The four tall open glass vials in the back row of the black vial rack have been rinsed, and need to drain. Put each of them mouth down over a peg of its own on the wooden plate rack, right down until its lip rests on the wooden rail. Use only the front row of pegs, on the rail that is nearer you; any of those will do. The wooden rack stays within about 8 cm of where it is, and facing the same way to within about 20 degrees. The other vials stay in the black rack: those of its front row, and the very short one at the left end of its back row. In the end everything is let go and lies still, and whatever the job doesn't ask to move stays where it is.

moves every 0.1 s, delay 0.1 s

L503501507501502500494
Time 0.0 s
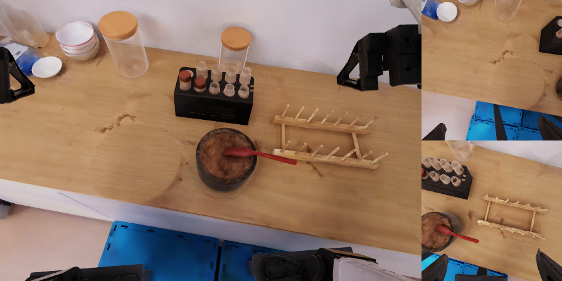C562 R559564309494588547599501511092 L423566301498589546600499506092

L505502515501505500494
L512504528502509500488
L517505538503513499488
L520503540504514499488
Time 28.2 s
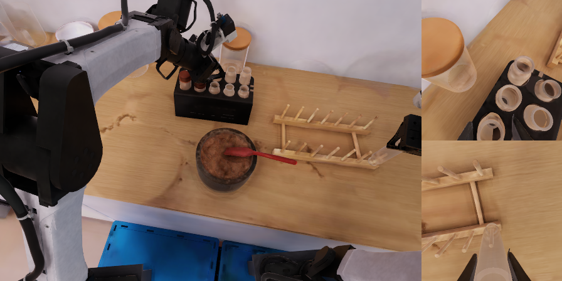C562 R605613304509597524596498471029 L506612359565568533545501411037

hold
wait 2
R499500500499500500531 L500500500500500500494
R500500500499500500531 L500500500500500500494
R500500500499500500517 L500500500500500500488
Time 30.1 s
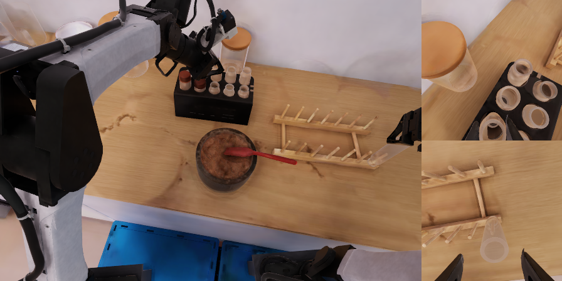C562 R605604304509597523596498471059 L506608359564569533546500411025

R501484525516505500500 L500428497511500496500
R500486532520505500500 L500418495514501495500
R496489522515504501500 L501425496514501494500
R489492519515503504500 L501425494514500493500
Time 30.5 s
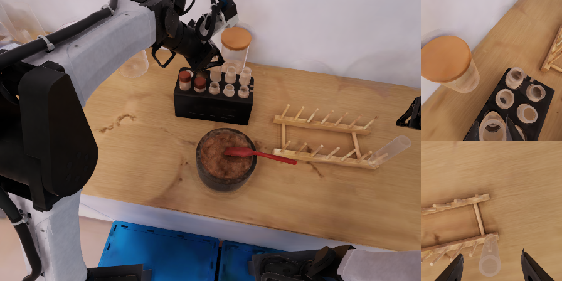C562 R609601312513592537594501465059 L505598359565567536546504411025

R488491523518502504500 L501427491512500492500
R487487528521502504500 L504431490507498489500
R484485528521501506500 L507433488503496485500
R481484527522500507500 L511443488496494482500
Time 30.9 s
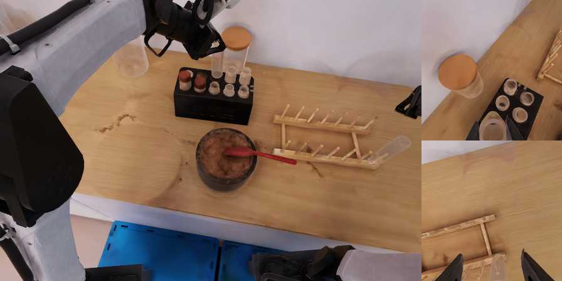C562 R609599321514583553592508462059 L505588357567562540549503413025

R480483526522499507500 L514451488491493480500
R477481523522498508500 L516458487487493480500
R477479522521497509500 L518462486485494479500
R475478520521496509500 L520461485484495478500
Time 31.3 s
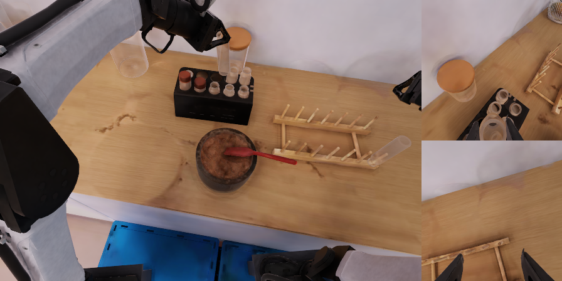C562 R607594330512569571591520465059 L507584357572557539557484420025

R474477519521495509500 L521462484483496478500
R471476516521494510500 L519464485482495480500
R469475514520493510500 L518465486481495480500
R467474510520491510500 L518465487481496481500
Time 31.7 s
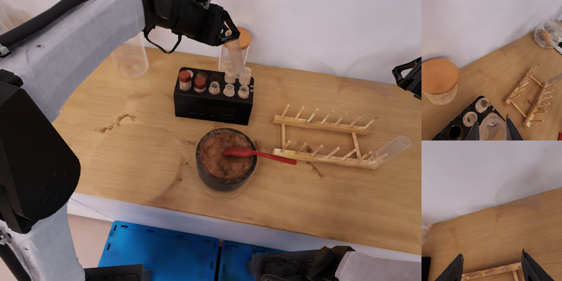C562 R603587337507552585591532473059 L512581354579551534558458430025

R466474508519490510500 L518465487481496481500
R464474505519489510500 L518466488481496482500
R462474503518487509500 L518468488480497482500
R460475499517486509500 L517469488479497483500
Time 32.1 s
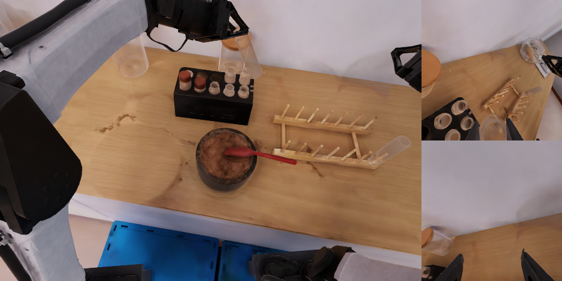C562 R597579340497532595590542489059 L516577352584546529554435446025

R460475496516485509500 L516470488479498483500
R457476492515484509500 L516471488478498484500
R456477489514483508500 L516473488477499485500
R454479485513481507500 L516475488477500486500
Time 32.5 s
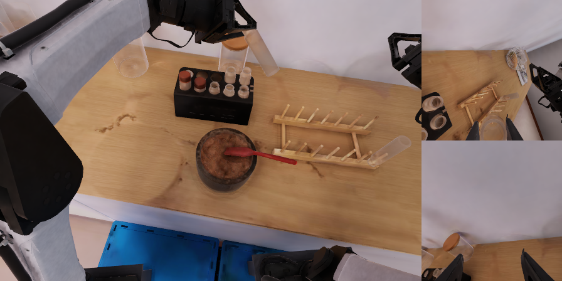C562 R588570340484512598588547508059 L519574350589540523546418466025

R454480483513480506500 L516475488477500486500
R452483479511479506500 L515475487477500486500
R451486476510479505500 L515474487477500487500
R450488471508478504500 L514475485475501488500
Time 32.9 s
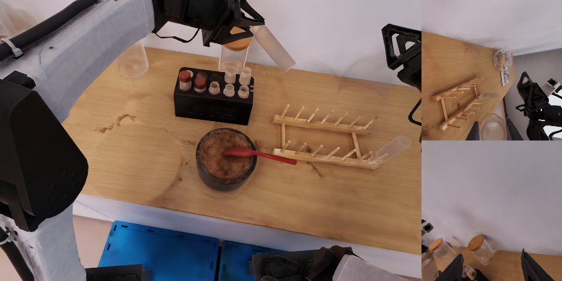C562 R577563336467496594583545531059 L523571348592534517536407489025

R450491469507478503500 L514477485475502489500
R462496476503483503500 L511478489483502491500
R464499475502483502500 L510477489484502491500
R462500471503483500500 L510476489483502491500
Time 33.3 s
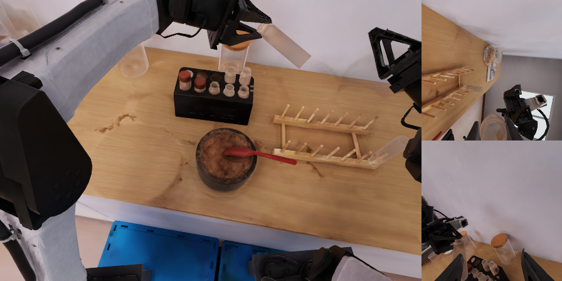C562 R566560329451487586576542549059 L525570345595530511529405511025

R466500474503485500500 L509479489486503493500
R463502477501485499500 L509481488485503494500
R461505480501486498500 L509481489486503494500
R460505489502489498500 L508480490490503495500
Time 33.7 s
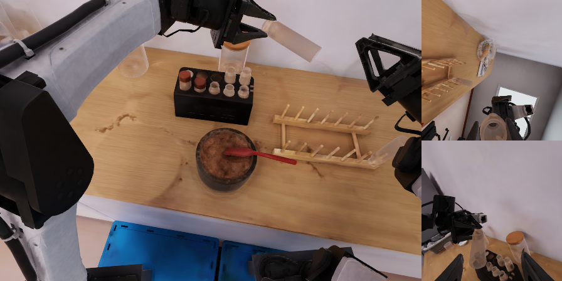C562 R556560323439485578568539561059 L527569344596527507524407528025

R465503499502493498500 L507480492494503495500
R473503506502497499500 L505481493498503496500
R485500505503500498500 L504483494500503497500
R489498506504502498500 L504483495502503497500
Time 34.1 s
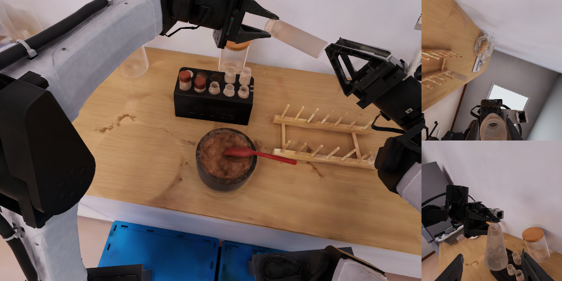C562 R546561324432486572563540567059 L527568343597525505522409534025

R491498507504502498500 L504483495502502497500
R490497508504502498500 L503487495502502498500
R493497508503502498500 L502491496
R493496508504502498500 L501492498
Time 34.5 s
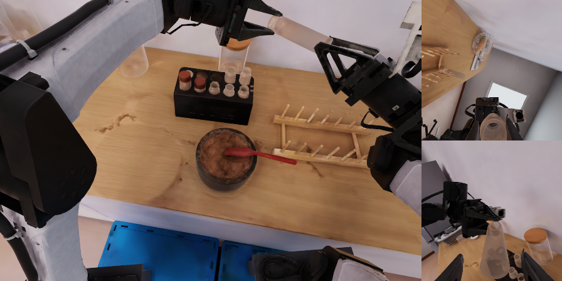C562 R543562326432486572563541566059 L528565342597523503521408533025

R493494507505502498500 L500495499
R495494506504502498500 L499498499
R496492505504502498500
R496492505504502498500
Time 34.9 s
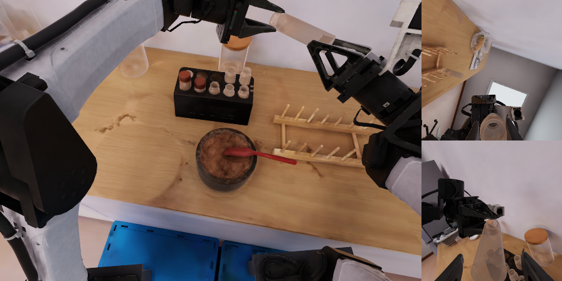C562 R542562327433486573563541566059 L529564342597523503521408533025

R496493503504501498500
R497494502504501498500
R498494501504501498500
R497494501504501498500
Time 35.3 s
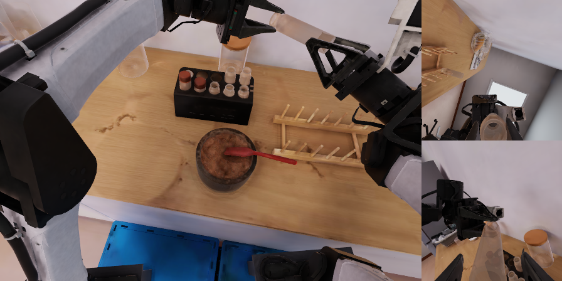C562 R541562328433486573564541566059 L529564342597523503521408533025

R497494501504501498500
R498494501504501498500
R499494500503501499500
R499495500
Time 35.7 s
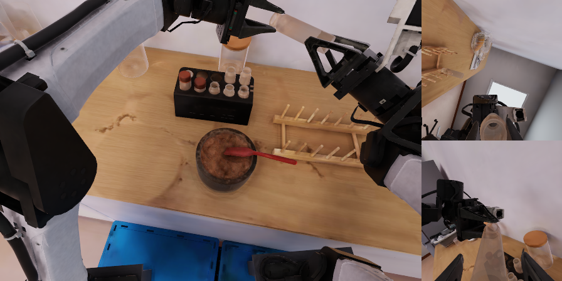C562 R541562328434485573564539566059 L529564342597523503521408533025

R499497499
R500497499
R500498499
hold
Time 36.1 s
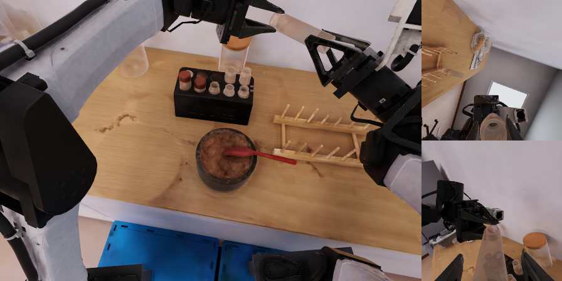C562 R541561329434485574565538566059 L529564342597523503521408532025

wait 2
R498501498499498500494
R497503497498497500494
R497503498498497500488
R497503498498497500488
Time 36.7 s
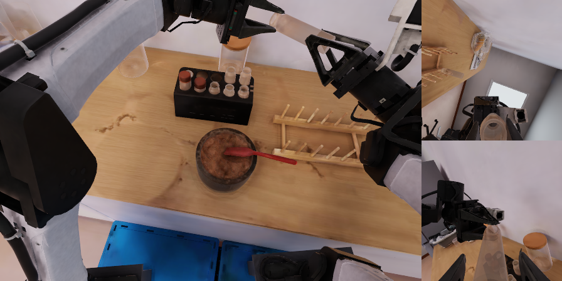C562 R541561328434485573564538566049 L529564342597523503521408532025

R498503498498498500488
R498503498498498500488
R498503498498498500488
R498503498498498500488
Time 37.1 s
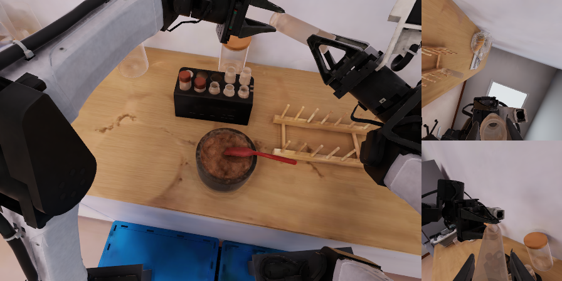C562 R540561328433485573564538567030 L528564342597523503521408532024

R499502498499499500488
R499502499499499500488
R499502499499499500494
R499502499499499500494
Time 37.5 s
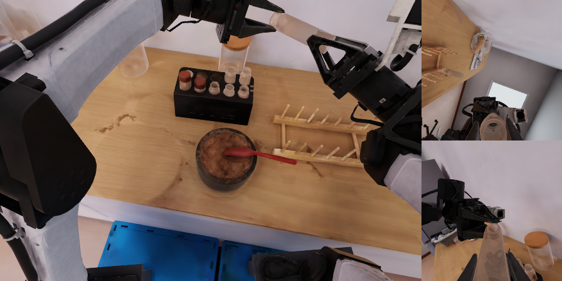C562 R540561328433486573564538567029 L528564342597523503521408532024

R499501499499499500494 L500500500500500500530
R499501499499499500504 L500500500500500500530
R500500499 L500500500500500500517
hold
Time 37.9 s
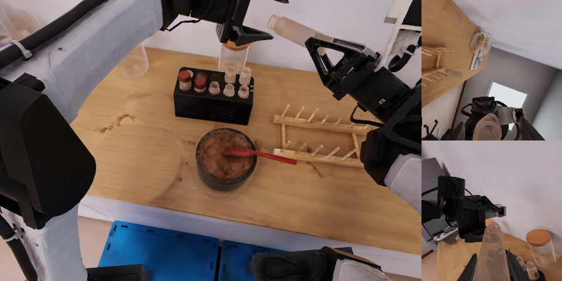C562 R540562328431487571562539568029 L528564342597523503521408532053

R502499501
R502499501
R503499499 L493500500
R505498497 L486498500
R508498494 L473496500501500500500
R510498491 L461494501504500501500
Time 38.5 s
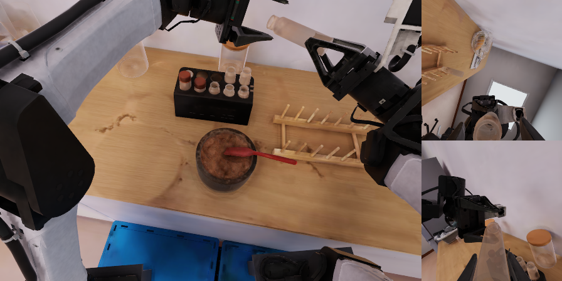C562 R540562327431486571563538568029 L526563341597523502521408533053

R514501498498505501500 L466501505511500502500
R516505506495508501500 L479507508518501504500
R523508516492514501500 L492515509523501506500
R532506523493520498500 L498520510526501508500
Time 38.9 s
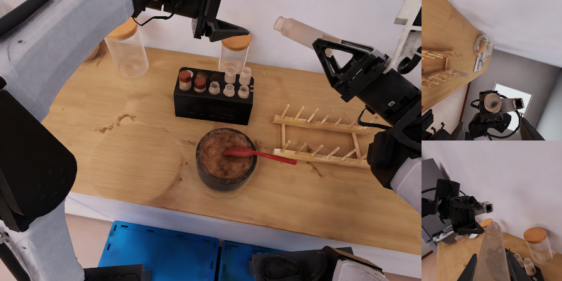C562 R544564328435491575565545562029 L517563342597526505524405522053

R538502524494523494500 L499525514527501510500
R541501522495524491500 L499527514528501512500
R541503517494524489500 L500529514527501513500
R540506514493523487500 L501531514527502514500
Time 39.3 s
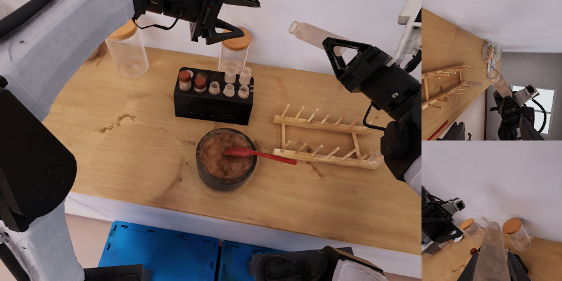C562 R553569334451505587577551540029 L516566345594531512532405495053

R539508509492522486500 L501535514525502515494
R539508505491521485500 L500537514525503516494
R538509499490519484500 L499540514524503516488
R537509496489518483500 L499542514523504517488
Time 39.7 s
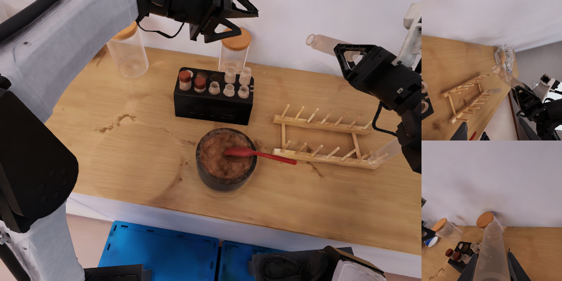C562 R563575336470525592587547516029 L516571348590538519543415468044

R535509491488516482500 L498543513522505518493
R533510488487514482500 L498541513522506518500
R532509484486512482500 L498543514522506519500
R530509481485511482500 L497546514521507519500
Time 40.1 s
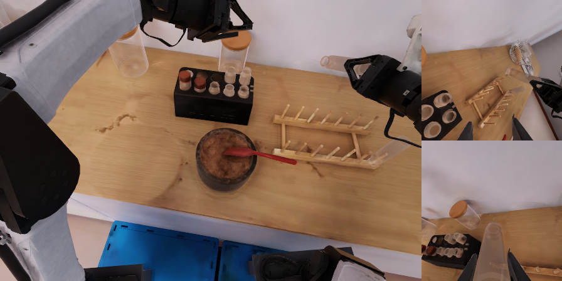C562 R571582331486546588593536496029 L515575350586545525551433446037

R528508477484509482500 L497549513519507520500
R527508474484508482500 L496551512518508521500
R525506471483506482500 L496552511517508521500
R524506468482505482500 L495552511517509522500
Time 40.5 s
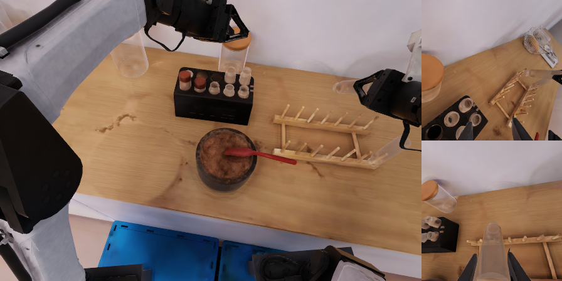C562 R576587322500566575596521482029 L514580352580552530555457429037

R522503465482503483500 L495551511517509522500
R520503463482502483500 L494550510516510522500
R518501465482501485500 L494550509514510522500
R516501469484500487500 L495548508512509520500
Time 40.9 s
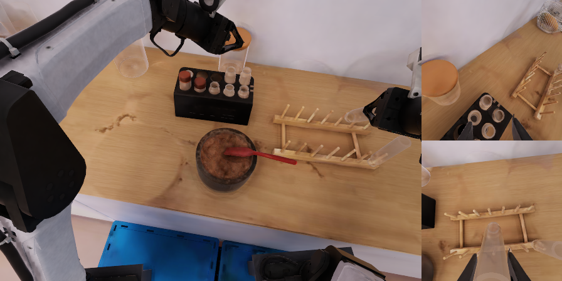C562 R580590309510581558598504478029 L512586354573559535553483417037

R515499476487500489500 L496546507509508517500
R512504484489499492500 L499546506505506513500
R511506490491499495500 L501546507502504511500
R509509494492500497500 L503546506500502509500
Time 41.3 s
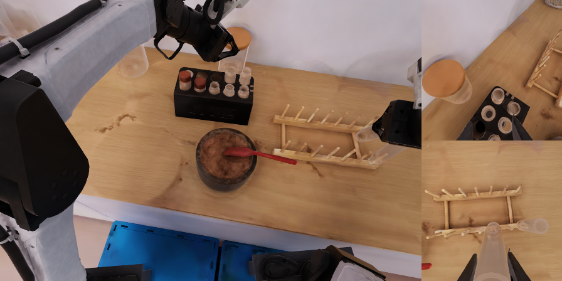C562 R582591303515586548598494480029 L511591355568563537549499413037

R508510496492500499500 L504545505498501507500
R507509496493500499500 L503542504497501506500
R506509498494500500500 L503540504496501505500
R506508499495501500500 L503540504496500505500
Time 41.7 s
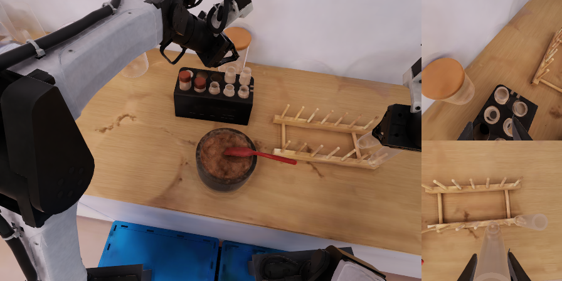C562 R583594302516589543598492481029 L512595356567564537547502412037

R505509500495501501500 L504540504496500504500
R505508500495501501500 L503538502495500504500
R504505500496501500500 L502535501495500504500
R504503500 L501533501495499504500
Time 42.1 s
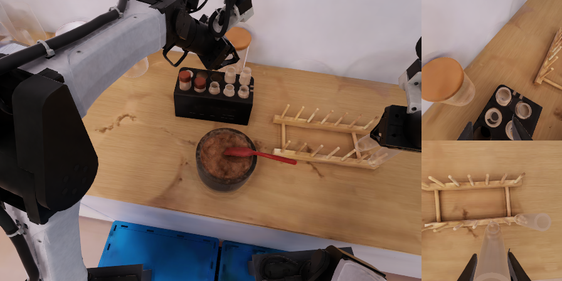C562 R584596302515591539598492481029 L513597357567564538546503412037

R504502499 L501532501495499503500
R503501500 L501531501495499503500
R503501500 L501530501495499503500
R502502500 L501526500495499503500
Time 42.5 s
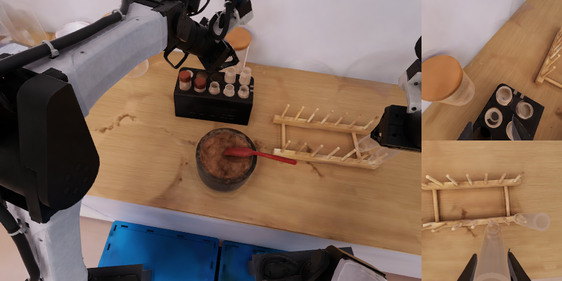C562 R584596302515591539598492481029 L513601357566566537547503412037

R502501499 L500516500497500502500
R501501499 L500505501
hold
hold
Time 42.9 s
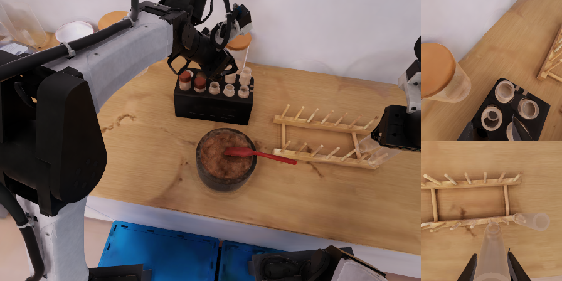C562 R584596302516591538598491480029 L513605357564568535547501412037

hold
R500503501500500501500 L500501500
R500505502499499502500 L500502500
R500512504497499504500 L501506501
R499517506495499505500 L502510501
R499521507494499506500 L503514501
R500521508494499506500 L503517500
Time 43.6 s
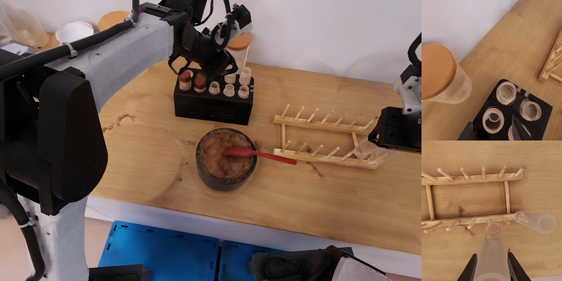C562 R586600303513593533598493481029 L513606358565567536547502412037

R499528506493499506500 L504516500
R497533504491499507500 L504513500
R495534501491499507500 L504510500
R494537499490499508500 L502508500
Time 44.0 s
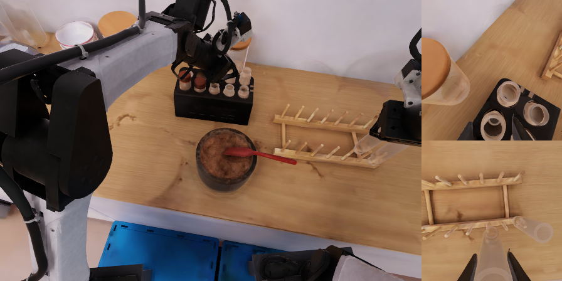C562 R587600306513593533598493481029 L514610358565568535546502411037

R493540496489499508500 L502506499
R493542494488499508500 L501505499
R493545493487499508500 L501505499
R492546491487499508500 L501505499
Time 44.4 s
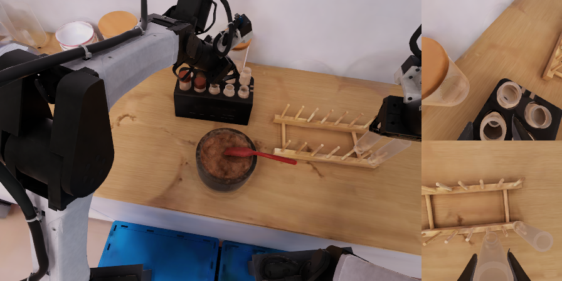C562 R588600309512593534598494481029 L515611358565568535546502411037

R491548488486499509500 L501505499
R490550485484500509500 L501505499
R490548482483500509500 L501504499
R490547480483500508500 L501502500
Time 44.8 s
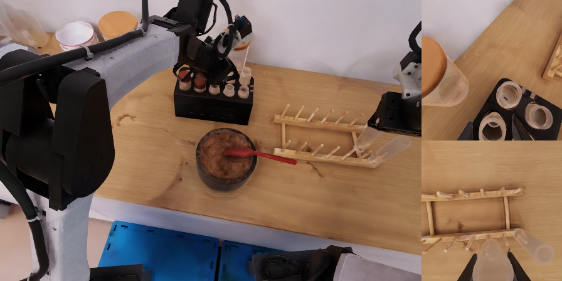C562 R589601312511593536598496482029 L515612358565568535546502411037

R489545478483500508500
R489545476484500507500
R489545476483500507500
R489544477484500507500
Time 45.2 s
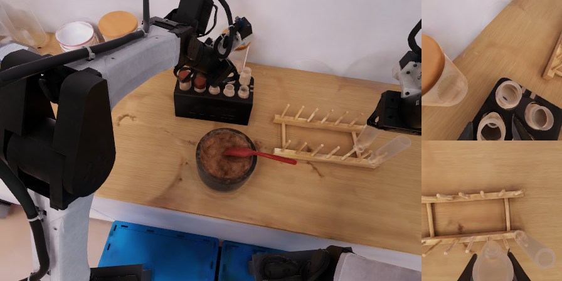C562 R589601313511593536598496482029 L515612358564568535546501411037

R489543477484500507500
R489543477484500507500
R489543477484500507500
R489543477484500507500
R489543477484500507500
R489543477484500507500
R489543477484500507500
R489543477484500507500
R489543477484500507500
R500500500500500500500 L500500500
hold
R499506498
R498506497
R498506497
R499504497
R498502497
R498497496500500501500
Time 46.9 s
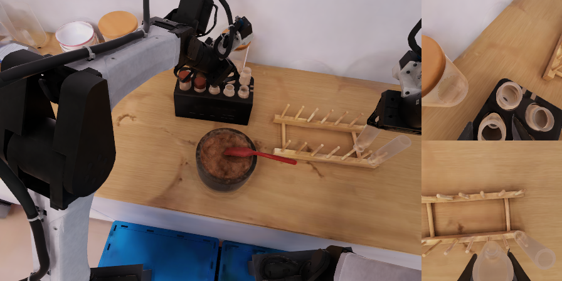C562 R589601313510593536598496482029 L515612358565568535546501411037

R498493496502500500500
R497492493506500500500
R495492489510500499500
R494494490509500499500
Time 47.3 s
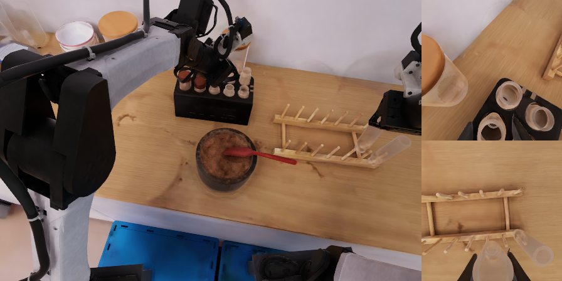C562 R590600311512592538598495480029 L515612358565568535546501411037

R491498491509499500500
R491502493509499501500
R490503490510499501500
R490501490511499501500
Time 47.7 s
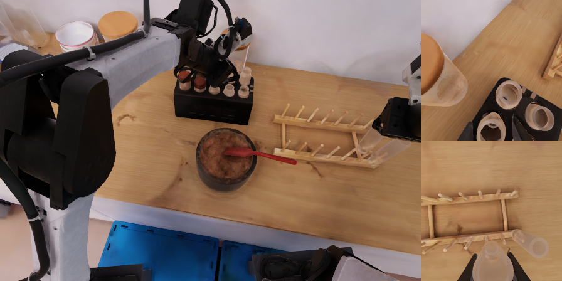C562 R589599309514587547598495479029 L515612358565568535546501411037

R490501490511499501500
R490502493508498502500
R491503496505498502500
R492503499503498502500
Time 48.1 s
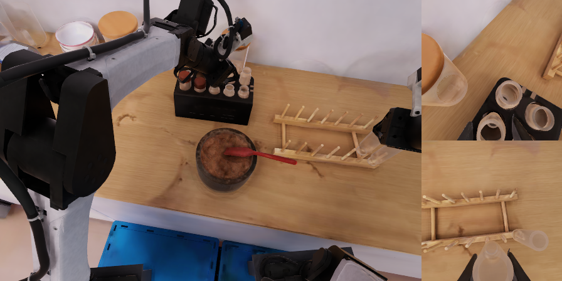C562 R588598307515583554598496478029 L515613358565568535546501411037

R493503499502498502500
R494502499502498501500
R494502499502498501500
R495501499
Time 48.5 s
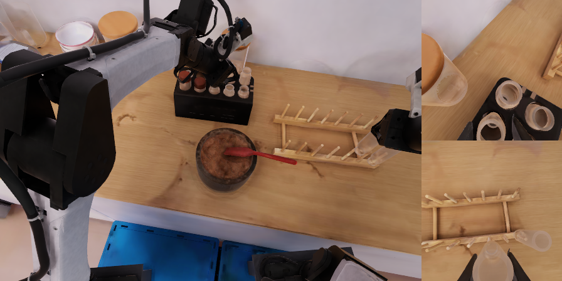C562 R587599306514583554598497479029 L515613358565568535546501411037

R497501499
hold
hold
hold
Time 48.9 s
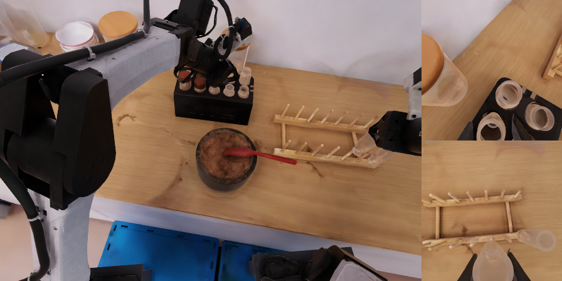C562 R586599306513582555598498480029 L515613358565568535546501411037

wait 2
R501499501
R501499502
R501499504501500500500
R502498505502500500500
R501499504
R500501503
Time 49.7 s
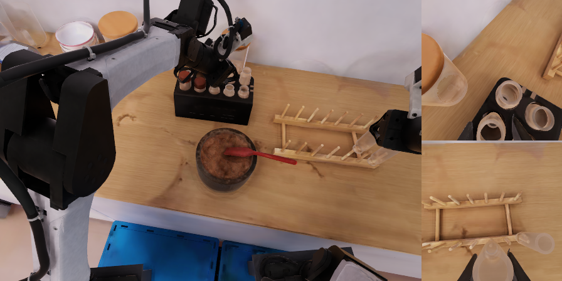C562 R587598307513581557598498480029 L515613358565568535546501411037

hold
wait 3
R500502501
hold
hold
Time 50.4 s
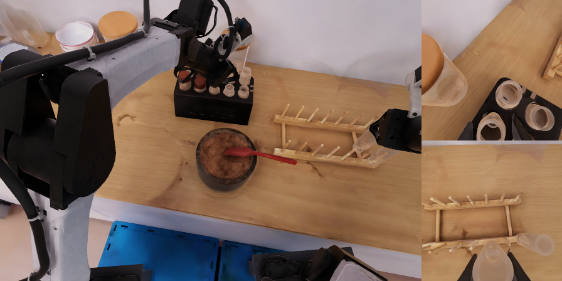C562 R587599308513581557598498481029 L515613358565568535546501411037

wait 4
R500500500
R500501501
R500505501499500501500
R500508502498500502500
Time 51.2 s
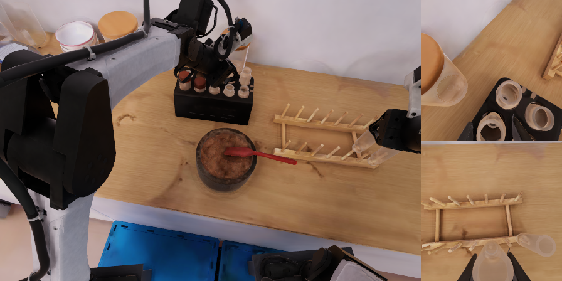C562 R587599308513581557598498481029 L515613358565568535546501411037

R500511501498500502500
R499511500
R498515498
R497520496501500500500
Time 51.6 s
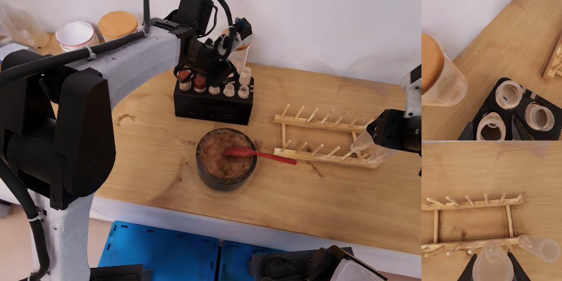C562 R587602309512582556598499481029 L515613358565568535546501411037

R497522496502500500500
R497520495503500500500
R497512495
R498508495503501499500
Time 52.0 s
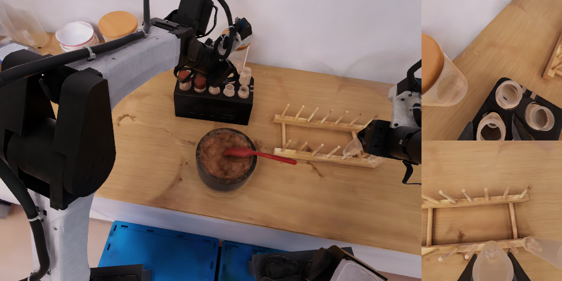C562 R586609308512581558598499481029 L515613358565568535546501411037

R499507496503501499500
R499507495
R499508495502501499500
R500505496
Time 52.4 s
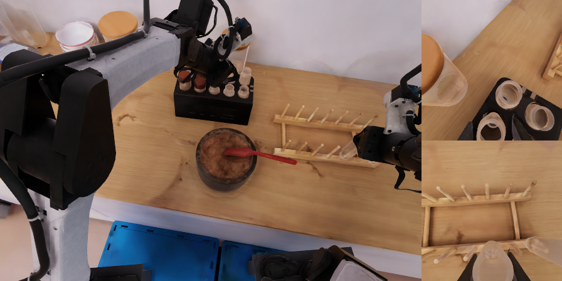C562 R586612308512579560598499481029 L515613358565568535546501411037

R500504496
R500504496
R500503497
R500501497
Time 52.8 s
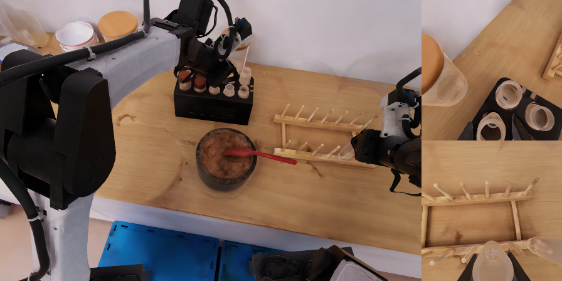C562 R586614308513579560598498481029 L515613358565568535546501411037

R501499497
R500499497
R500499497
R501499497
R501499498
